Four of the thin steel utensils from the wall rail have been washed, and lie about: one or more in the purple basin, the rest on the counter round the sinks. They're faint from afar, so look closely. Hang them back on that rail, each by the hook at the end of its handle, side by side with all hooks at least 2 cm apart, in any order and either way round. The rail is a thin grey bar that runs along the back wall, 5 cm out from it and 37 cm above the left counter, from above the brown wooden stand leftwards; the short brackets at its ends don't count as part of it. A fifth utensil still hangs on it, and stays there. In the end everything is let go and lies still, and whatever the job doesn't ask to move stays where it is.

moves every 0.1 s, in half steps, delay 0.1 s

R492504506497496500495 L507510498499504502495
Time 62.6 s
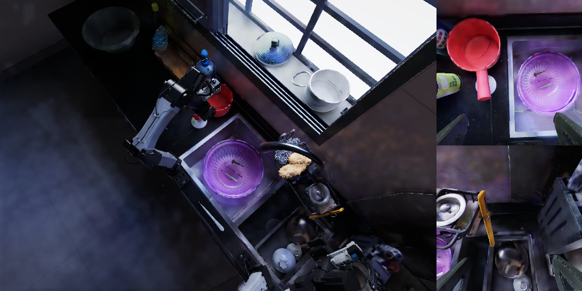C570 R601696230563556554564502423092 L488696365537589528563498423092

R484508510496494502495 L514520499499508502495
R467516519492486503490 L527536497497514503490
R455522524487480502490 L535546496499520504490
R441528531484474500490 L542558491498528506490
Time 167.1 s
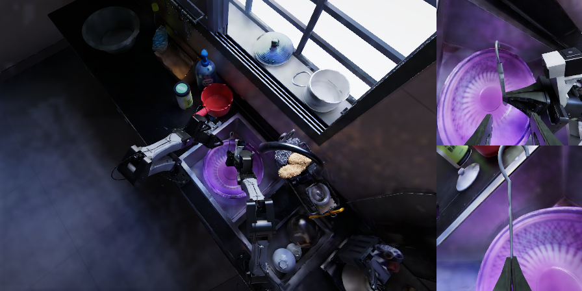C570 R513770339458555572587548515003 L504751344579562502551438440041

R492436503510504504500 L511486512504494495500
R492436503511504502500 L508484515503494497500
R492436503511504502500 L508480515504496495500
R495436503511504502500 L509478514504496495500
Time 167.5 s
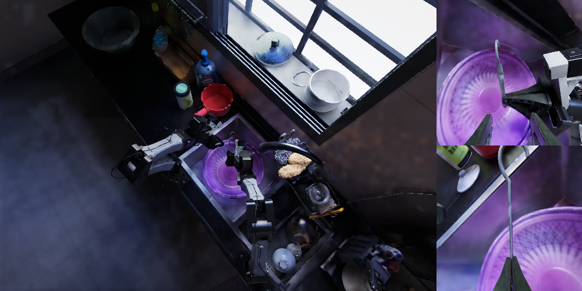C570 R513770339458555572586548514003 L504752344578562503552438441041

R495436503511504502500 L509478514505496494500
R495436503513504501500 L511478515505498494500
R495438503513504501500 L509478514505498494500
R495436503513502501500 L509478514505498494500
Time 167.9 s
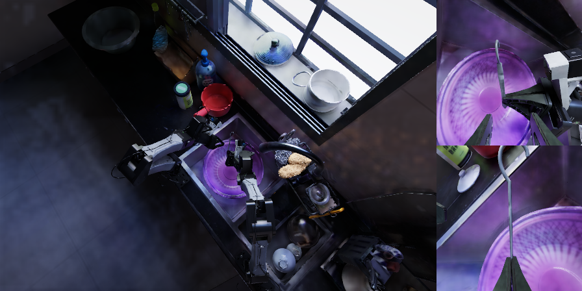C570 R513770339458555572586549514003 L504752344578562503552438442041

R495436503511502502500 L511476515505498494500
R495436503511502502500 L509476514505498494500
R495436503511504499500 L511476515505498494500
R495438503511504499500 L511476515505498494500
R496436505511504499500 L511476515505498494500
R495438503511502502500 L511476515505498494500
R495438503511502502500 L511476515505498494500
R495438503513502501500 L509476514505498494500
R496438505511504499500 L509476514505498494500
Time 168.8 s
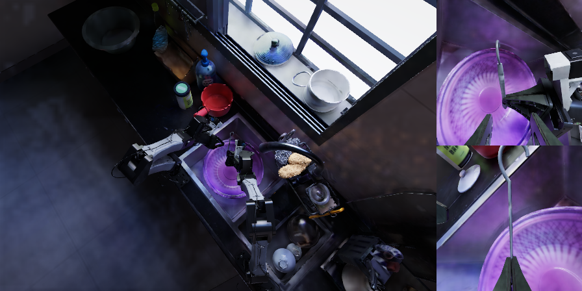C570 R513770339457555572586549514003 L504752344578562503552437442041

R496438505511504499500 L508478512505498494500
R496438505511504499500 L509478511507498495500
R495438503511502502500 L508480509505498497500
R495436503511502502500 L506480511505498497500
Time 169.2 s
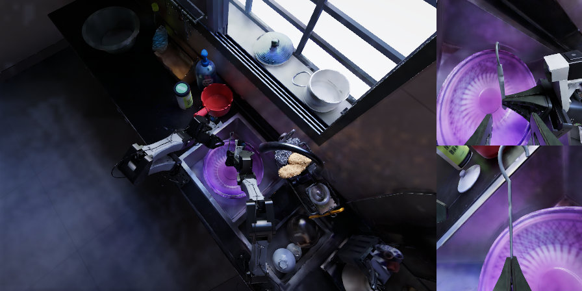C570 R513770339457555572586549514003 L504752345578562503552437442041

R495438503510504501500 L506480511504500495500
R496438505511504499500 L508478509504500495500
R496438505511504499500 L508478509504500495500
R496436505513504501500 L509478508504500495500
R495440503510502501500 L511482509504500495500
R495442503510502501500 L511486509
R495446503510502501500 L515494510500500497500
R496452505508502499500 L516504509498502499500
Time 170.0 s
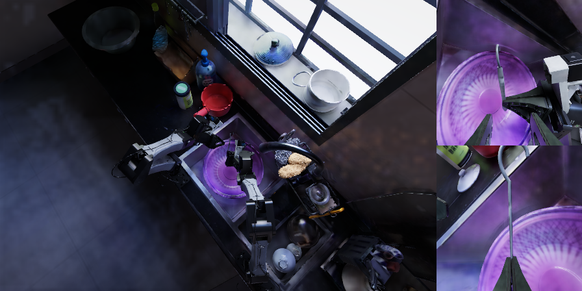C570 R513770339458555572586549514003 L505752345579562504552437442041

R497460503507502501500 L519512509494502500500
R499466504506502500500 L520512507494504498500
R499466504506502500500 L517506504494504498500
R497470503 L517502502495504496500
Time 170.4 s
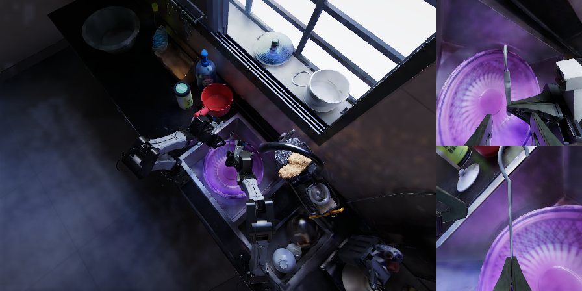C570 R513770338458556571586549513003 L507757346577564501553437444041

R498472506 L517498502495504496500
R498476506506500500500 L518498500495504496500
R498478506 L518498500495504496500
R496482505503500500500 L520498501497504495500
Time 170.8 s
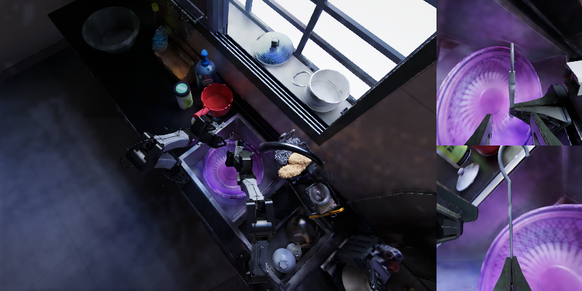C570 R513770338458556571586549513003 L508759346577564500554436445041

R495482503 L517494502497504495500
R495482506 L514492502498504496500
R495480506 L514488502498504496500
R495480506 L516486503500504494500
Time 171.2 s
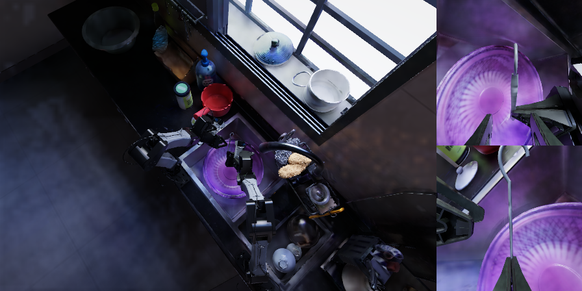C570 R513771338458557571586549513003 L508761346576565498554435446041

R495480506 L516482503501504493500
R493482508 L516480503501504493500
R492480506 L516480503501504493500
R495482506 L516480503501504493500
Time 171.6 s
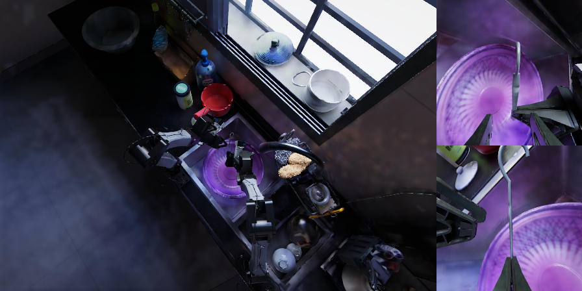C570 R513771338458557571586549513003 L508762346576565497554435447041

R496482507 L514480505501504493500
R496482507 L514480505502504494500
R496482507 L514480505502504494500
R496482507 L514480505502504494500
R498482506 L514480505502504494500
R499482507 L514480505502504494500
R499482507 L514480505502504494500
R499482507 L511484502
R499482507 L504492498
R499482507
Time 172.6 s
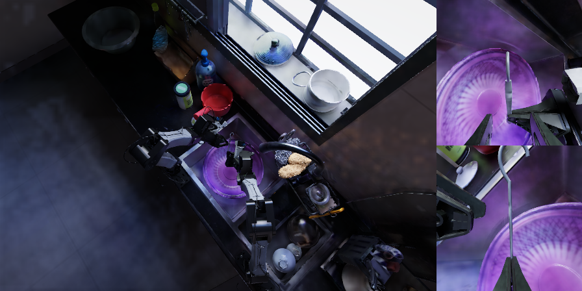C570 R513771338458557571586549513003 L510759347577563497552434445041

R499482507
R500484506
R500484506
R499486504
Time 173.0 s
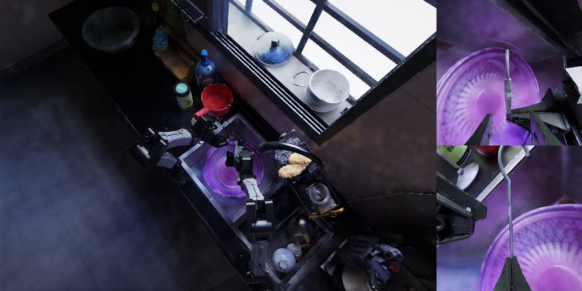C570 R513770338458556571586549513003 L510759347577563497552434445041

R500486503
R500488503
R500488503
R500488503
R500488503
R500488503
R500488503 L504502501501498498500
R500490503 L507506501503496497500
R500490503 L511514499503494497500
R500490503 L508532494500490500500
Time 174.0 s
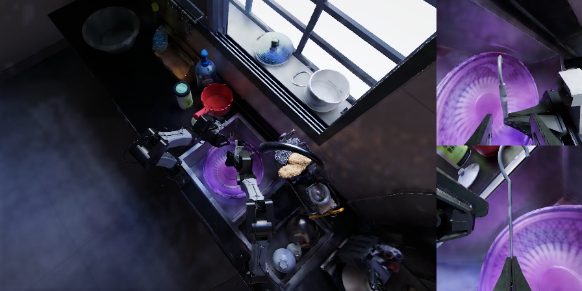C570 R513770338458556571586549513003 L513757348581559499547434441041

R500490503 L504552490496488507500
R500490503 L495562488492488512500
R502490501 L491556492491488513500
R500490500 L488548495492488512500
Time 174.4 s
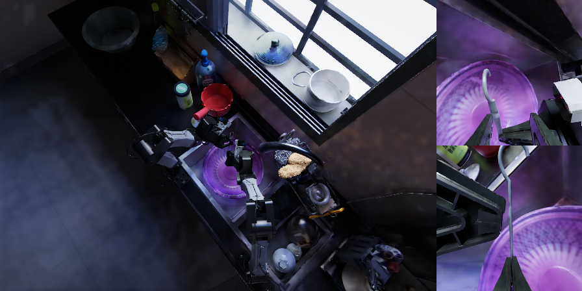C570 R513770339458556571587548513003 L517759348582557501547434441041

R499490502 L490546494492490512500
R497490500 L491544492494492510500
R497490500 L489544491494492510500
R497490500 L490542494494492510500
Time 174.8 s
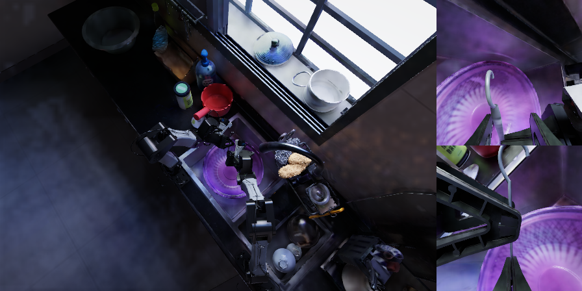C570 R513770339458556572587548513003 L519761348582557502547434441041

R497490500 L487542494494492510500
R497490500 L487538494494492510500
R497490500 L484534494494492510500
R497490500 L484532494495492509500
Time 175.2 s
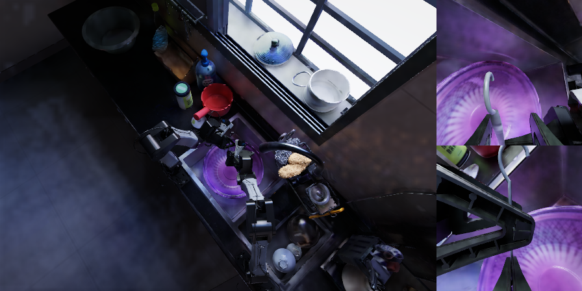C570 R513770339458556572587548513003 L519762347581558501548434442041

R497492500 L483530496495492509495
R498494499 L481530494495494509495
L481532494494494510490
L481532494494494510490
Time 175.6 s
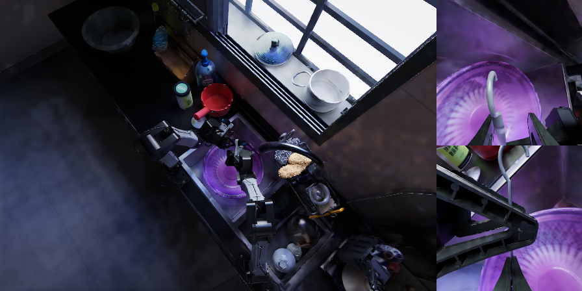C570 R513769339458555572587548513003 L520762347582558502548434442033

L481530494495494509490
L482530493495494509490
R497502497 L484528491493494508490
R497504497 L484528488492496506490
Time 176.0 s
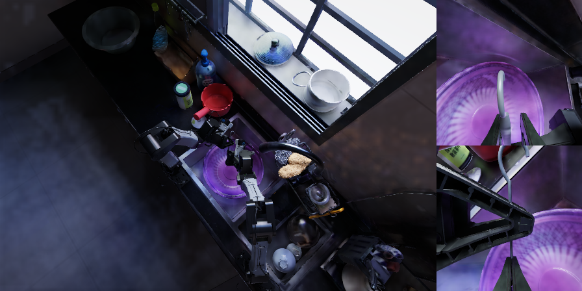C570 R513768339459555572587548513003 L519763349581559504550436442017

R497506497 L483526486492498506491
R497506497 L486524483490500505493
R495506496 L487522481490500505495
R495508496 L487522481490500505495
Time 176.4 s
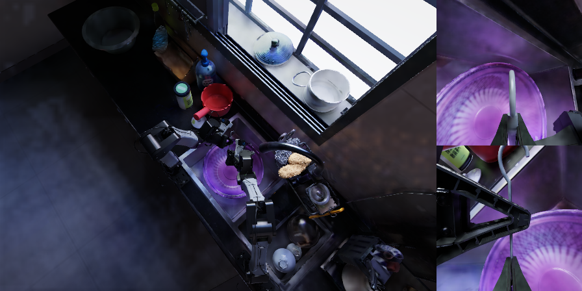C570 R514768339459555573587548513003 L519763349580560506551437442009

R495508496 L487522481490500505495
R497508497 L487522481490500505505
R495508496 L487522481490500505500
R497508497 L487522481492500503500
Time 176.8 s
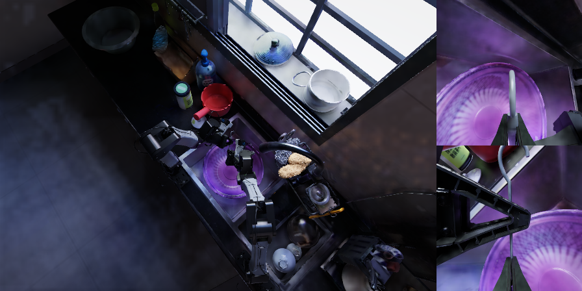C570 R514768339459555572587548513003 L519763349580560506552436443009

R497506497 L487520481492502503500
R498506499 L490518484492502503500
L492518485492502503500
R500504500 L492518485493502505500
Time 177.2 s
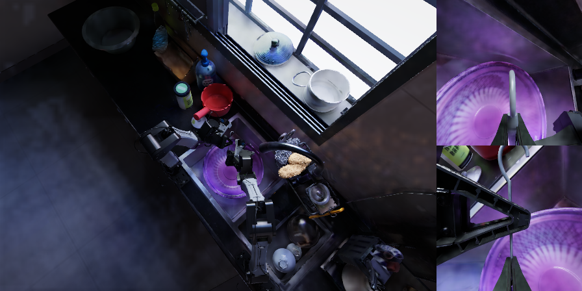C570 R513768339458556572587548513003 L518764349580559506552436444009

L492518485493502505500
L492516485493502505500
L492516485493502505500
L492516485493502505500
R500504500 L492516485493502505500
R500504500 L492516485493502505500
R500504500 L492516485495502503500
R500504500500500500520 L492516485495502503500
R500504500500500500520 L492516485495504503500
R501510496496500499511 L495508493
R501514493493502499500 L504492511
R502514494494502500500 L504492511
